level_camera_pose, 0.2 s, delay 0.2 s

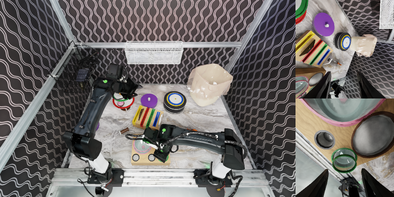R 79 760 228, 5 100 -2, 51 -1 86, 66. L -59 552 509, 61 67 43, 55 -75 38, 52. Camera 870, -1 77 63, 100 1 0
R520690307505600498551499586066 L485638377561567543555425538052

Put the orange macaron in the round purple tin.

R519687307502600500551499586067 L472645385532581549581450529058
